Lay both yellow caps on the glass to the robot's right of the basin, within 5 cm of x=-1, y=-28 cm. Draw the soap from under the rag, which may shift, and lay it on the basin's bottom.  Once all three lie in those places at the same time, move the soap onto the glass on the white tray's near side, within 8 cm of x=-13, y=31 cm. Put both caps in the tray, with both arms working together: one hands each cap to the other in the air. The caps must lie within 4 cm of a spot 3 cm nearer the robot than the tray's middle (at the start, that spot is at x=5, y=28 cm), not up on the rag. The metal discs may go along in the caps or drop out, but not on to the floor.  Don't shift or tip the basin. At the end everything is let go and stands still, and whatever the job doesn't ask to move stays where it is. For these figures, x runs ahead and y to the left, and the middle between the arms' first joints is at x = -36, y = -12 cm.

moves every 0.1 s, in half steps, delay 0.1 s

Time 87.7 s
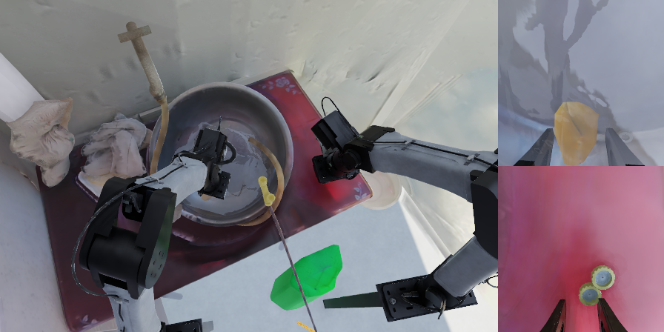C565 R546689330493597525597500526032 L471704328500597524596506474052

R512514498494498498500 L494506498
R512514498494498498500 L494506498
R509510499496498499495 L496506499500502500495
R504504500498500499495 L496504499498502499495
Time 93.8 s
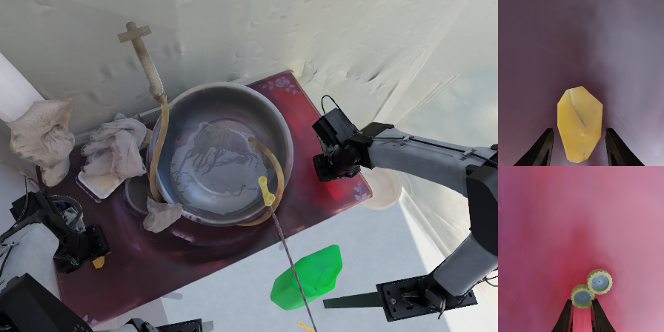C565 R547690331493597521596501526019 L405691279497600506587500550052

R497502507
R497502507
R497502507
R497502507
R497502507
R497502507
R497502507
R497502507
R497502507
R497502507
R497502507
R497502507
R497502507
R499488502 L501482503
R500474496 L501464503502498501500
R499436491506494500500 L509434514513486499500
R494398489509490504500 L510404534530476501500
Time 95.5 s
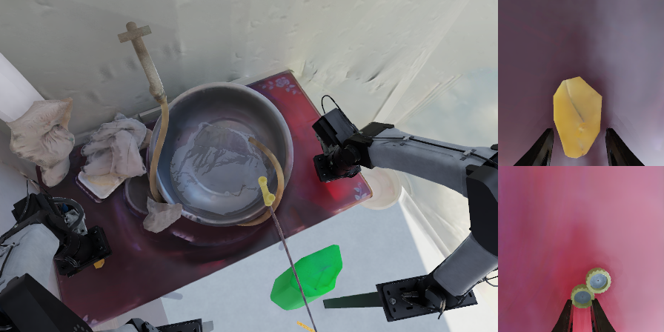C565 R550689328499599517596497526019 L407688278500600505586498552052

R477350497522470515500 L521384556550456498495
R453308520538454528500 L539382565562442490495
R430290524547438534500 L554382564568430482494
R416294510547426534500 L566386562568428475494
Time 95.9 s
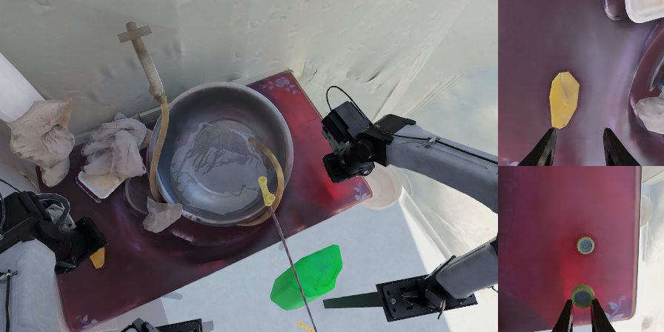C565 R550672328493597525592497539019 L410672285495595531573482566046

R395314489545422528500 L570394558567424471494
R376326470544422526500 L569400553567422466494
R366332458542424525500 L575406545560434461494
R366332452542426525500 L575408538554446461495
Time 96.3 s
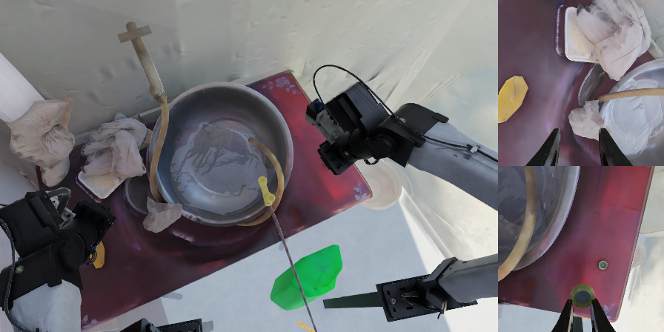C565 R535652325475590535572493569019 L421653295489576564548448570037

R369340450537428527500 L584414531541480462500
R370350449532428528500 L593418526533508466500
R372386449518424526500 L606412527530536473500
R372422447506418524500 L625392532533556476500
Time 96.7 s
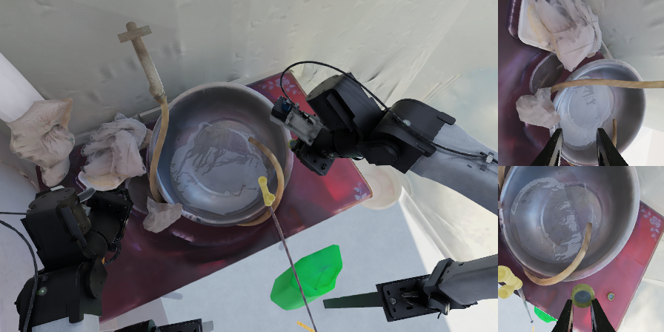C565 R515635320455582536546487588019 L435643300501565576538429560035

R373448446495412524500 L635382534537568478500
R372452439489408528500 L638384531536574480500
R369448433488406532500 L632412524528564483500
R368442431486404535500 L625440521522556487500
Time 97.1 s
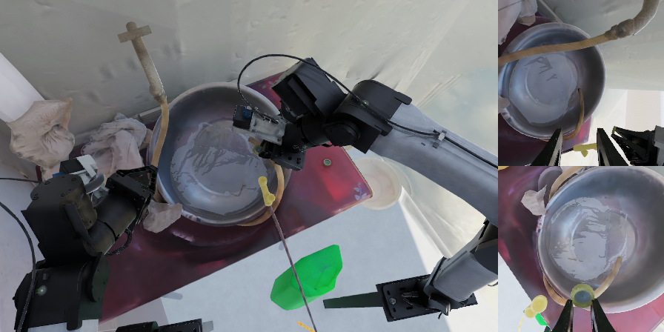C565 R499638317445583509510496599019 L455628306533548581545417531035

R382438434488412536500 L599468516514536493500
R394436437492422538500 L575486512509518495500
R429430446497444535500 L543490506504506495500
R454426454502462533500 L516498502
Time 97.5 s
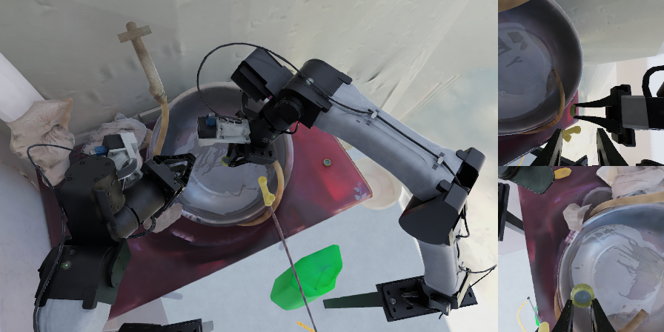C565 R484640313443580481476506597018 L470625309550542576547413516035

R475424460503476529500 L501506503496494499500
R482426465503484525500 L501504503
R485434466502486522500
R485434468503488520500
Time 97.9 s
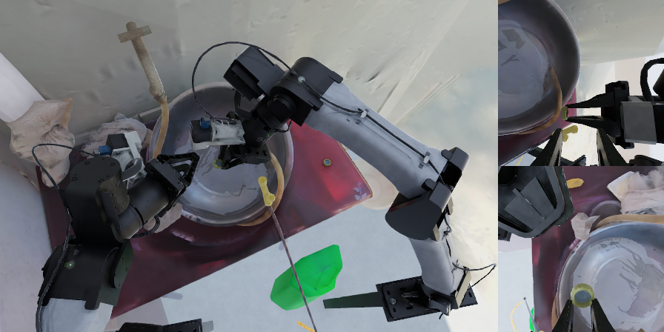C565 R483638312441577477470505595018 L470625309549542576547413518035

R488440471502490518500
R493452480501494513500
R503468488501498509500
R506478496
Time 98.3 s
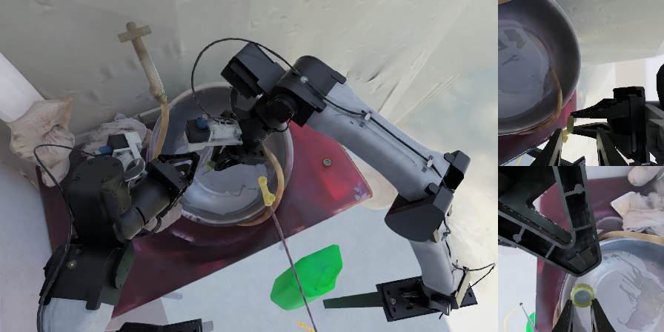C565 R480633309437573475466503594018 L470625310548543577546413519035

R506484496
R504498500
R501512503
R500518504
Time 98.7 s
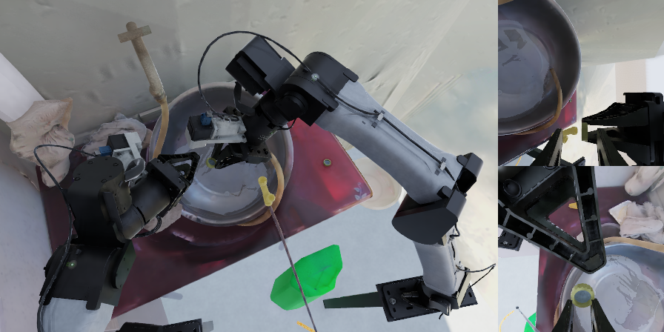C565 R481629308435571475465501594018 L470625310548543577546413519035

R500514504
R500512504
R500506504
R500504504
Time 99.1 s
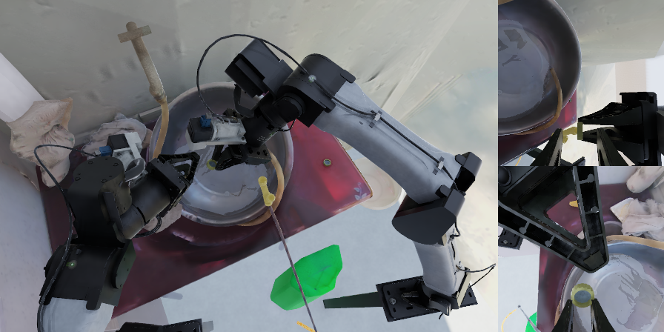C565 R481630308435572475465501594018 L470625310548543577546413519035

R499504504
R499504504
R499504504
R499504504 L504506500
R499504502 L510510502
R499504502 L516516504
R499504502 L515518506
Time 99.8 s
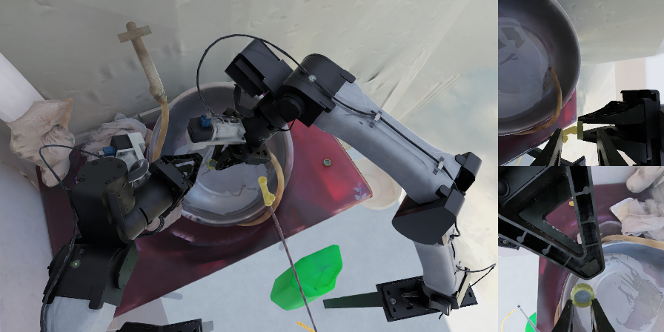C565 R481630308435572475466501594018 L472626310549542576546413518035

L514516508
L514514508
L512510509
L508508507
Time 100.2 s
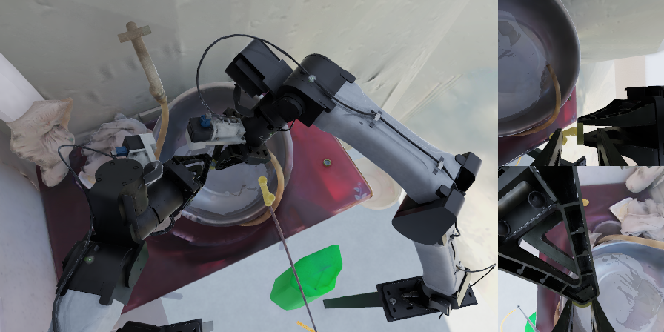C565 R481630308435572476466501594018 L476629311550542576547413518035

L502506507
L499504504
L495502502
L495500502
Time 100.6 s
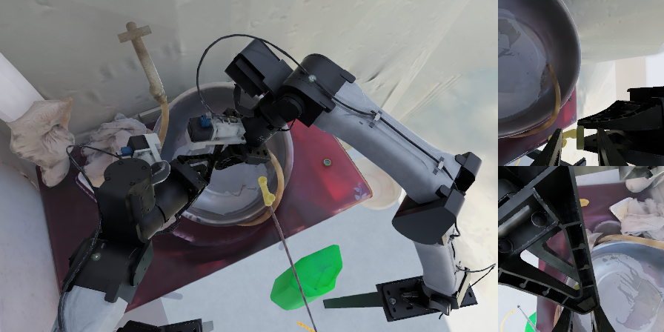C565 R481630308435572476466501594018 L477630311549543576547413519035

L497500501
L497500501
L497500501
hold
hold
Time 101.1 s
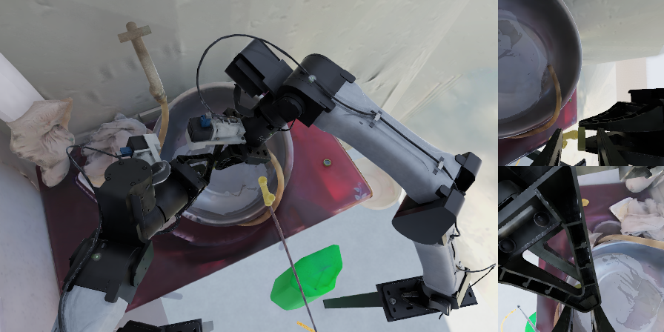C565 R481630308435572476466501594018 L476630311548543577547414519035

hold
L500498500500500500495
L500498500500502500495
L500498500500502500494
L500498500500500500494
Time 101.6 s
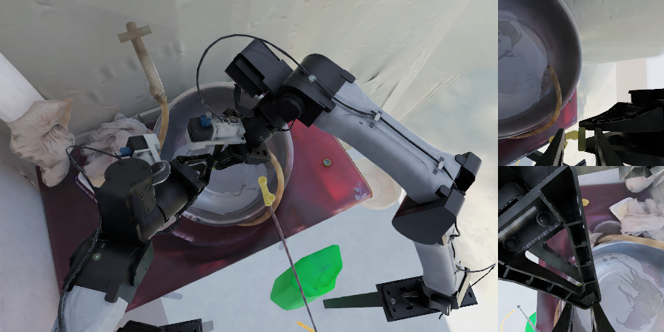C565 R481630308435572476466501594018 L476630311548543577547414519028

L500498500500500500494
L500498500500500500494
L500498500500500500494
L500498500500500500494
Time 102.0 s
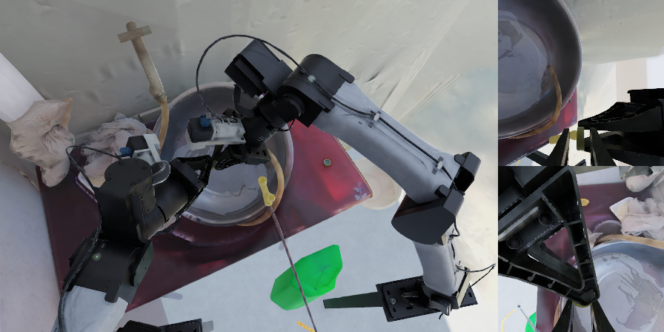C565 R481631308435572476466501594018 L476630311548543577547414519019

L500498500500500500494
L500498500500500500494
L500498500500500500495
L500498500500500500495
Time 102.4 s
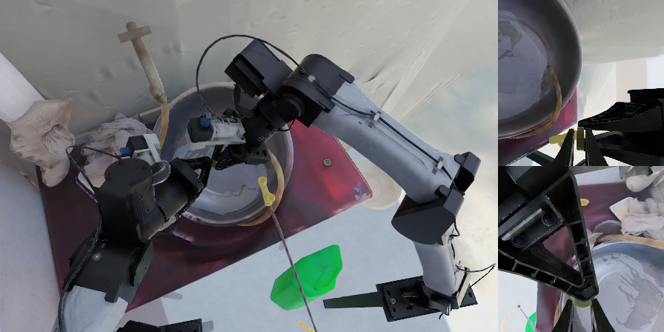C565 R481631308435572476466501594018 L476630311548543577547414519011

hold
hold
hold
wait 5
R500500500500500500514
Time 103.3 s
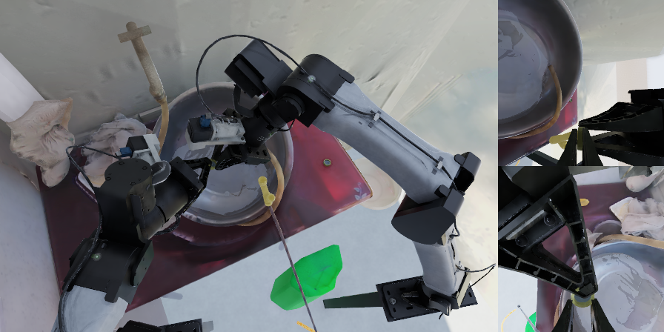C565 R481631308435572476466501594018 L476630311547543577547414520007

R500500500500500500513
R500500500500500500506
hold
hold
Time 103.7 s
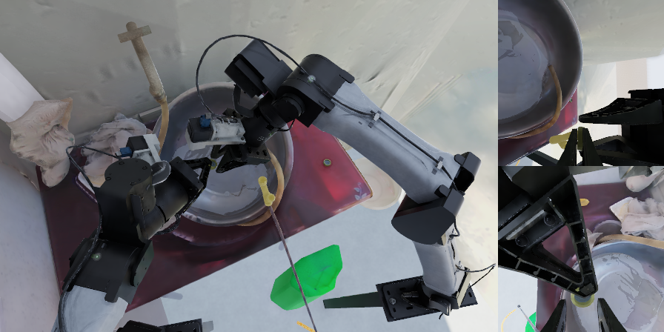C565 R481631308435572476466501594031 L476630311547543577547414519007

hold
R509494504 L493492497
R519488507 L485490494
R541474512 L464478488
R560456524 L447466481503498499500
R576442532509510506500 L430468475503488499500
